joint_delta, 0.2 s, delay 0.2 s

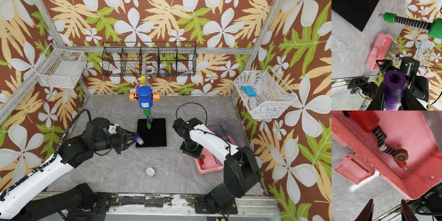R joints 33 88 68 -78 9 63, 207 -205 106, -5 -22 -98, -49 -85 21, 38. L joints -40 55 56 -33 14 -95, 216 73 268, 47 -71 -52, 48 -29 83, 25. Camera -127 -66 871, 64 1 -77, 2 -100 0

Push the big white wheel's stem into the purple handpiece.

R775612544478633720519 L500500500500500500487
